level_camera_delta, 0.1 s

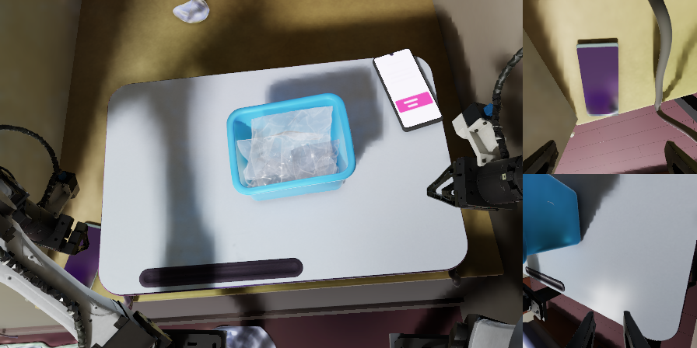R 190 764 269, -56 81 18, 83 55 8, 27. L -494 985 275, 2 100 -1, 96 -2 -28, 93. Camera 862, -9 92 37, 99 10 0

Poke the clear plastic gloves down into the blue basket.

R500500500500500500501 L496527498500500502501
